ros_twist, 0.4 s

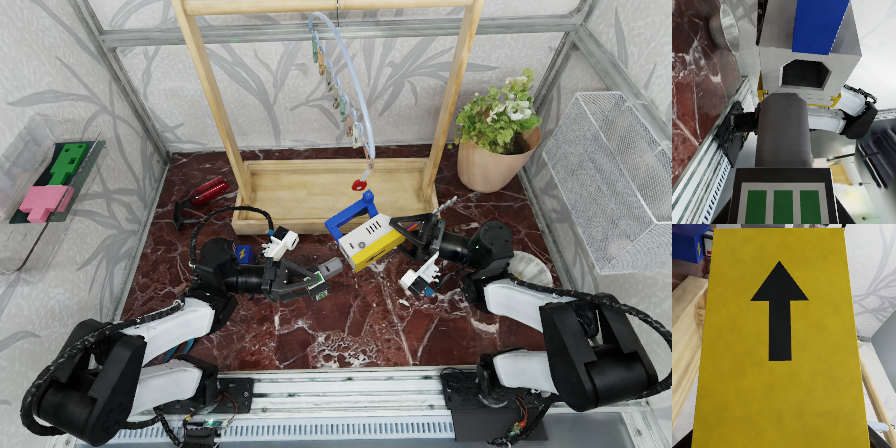R 266 -106 235, 33 94 7, -23 1 97, 73. L 169 63 200, -8 -100 -3, -15 -2 99, 44. Camera -145 2 867, 56 1 -83, -2 -100 -3

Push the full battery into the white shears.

right_twist: {linear: {x: -0.001, y: 0.000, z: 0.001}, angular: {x: 0.00, y: 0.00, z: 0.00}}
right_gripper: {position: 0.031}
left_twist: {linear: {x: -0.003, y: 0.000, z: 0.000}, angular: {x: 0.00, y: -0.01, z: -0.01}}
left_gripper: {position: 0.000}
